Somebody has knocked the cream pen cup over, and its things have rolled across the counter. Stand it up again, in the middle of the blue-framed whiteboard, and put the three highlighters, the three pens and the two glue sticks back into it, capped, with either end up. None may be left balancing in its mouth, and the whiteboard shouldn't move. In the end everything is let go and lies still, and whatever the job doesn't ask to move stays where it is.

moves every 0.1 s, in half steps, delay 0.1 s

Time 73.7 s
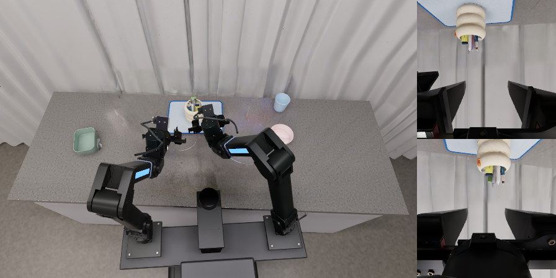C560 R501721408480541589402499478060 L462718392516542589402500518060

R518488476
R504494491
hold
hold
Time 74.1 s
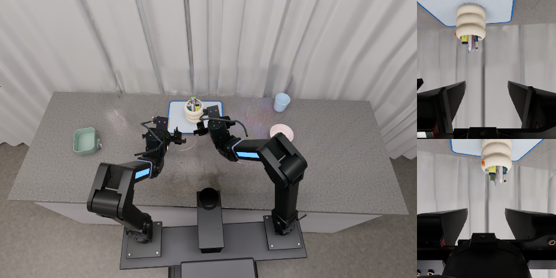C560 R504718404479543588403500476060 L462718392516542589402500518060

R497496499
R497496499
hold
R500496500
hold
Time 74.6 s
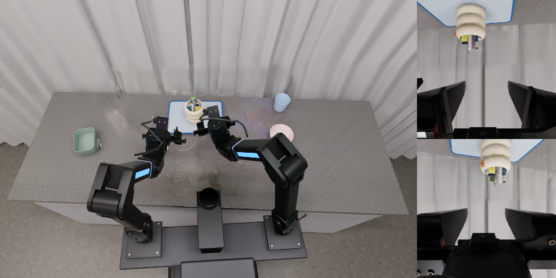C560 R504718404478543587403500476060 L462718392516542589402500518060

hold
hold
hold
hold
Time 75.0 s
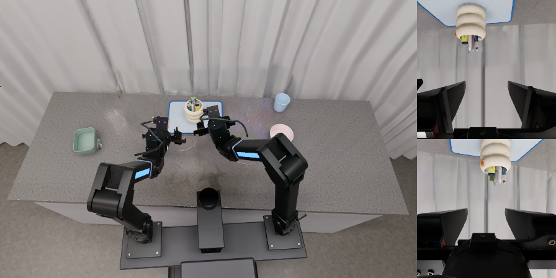C560 R504718404478543588403500476060 L462718392516542589402500518060

hold
hold
hold
hold
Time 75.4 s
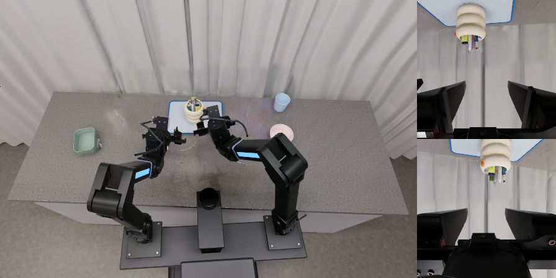C560 R504718404478543588403499476060 L462718392516542589402500518060

hold
hold
hold
hold
